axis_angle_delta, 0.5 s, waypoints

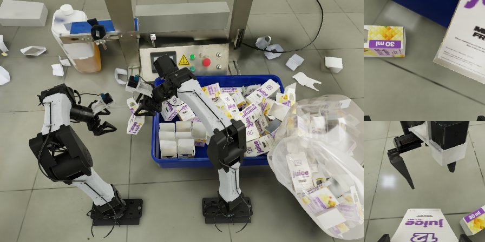R 327 127 253, -11 80 -59, 99 3 -15, 64. L 325 259 153, 19 -59 -78, -89 -44 12, 93. Camera -87 -17 875, 49 -3 -87, -2 -100 2

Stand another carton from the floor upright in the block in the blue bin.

right position: -2.1 -6.8 6.9; rotation: -0.36 0.06 -0.93 22.9; gripper: 6.1
left position: 2.8 0.2 1.4; rotation: 0.16 0.13 0.98 22.7; gripper: 9.5
